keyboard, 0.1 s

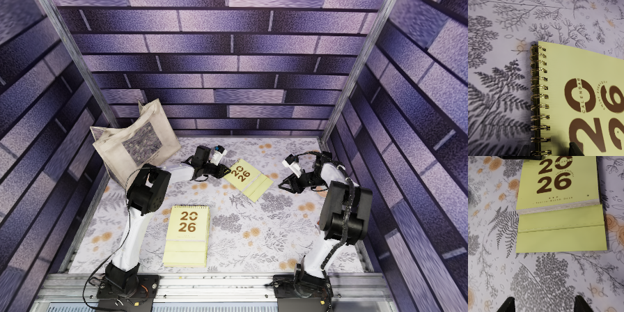R 218 768 483, -70 67 26, 60 35 72, 45. L -29 862 621, 72 59 36, 65 -40 -65, 31. Camera 882, 1 77 64, 100 -1 0

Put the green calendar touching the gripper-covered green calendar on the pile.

R> x1 L> f2 s1 k1 l1 x6
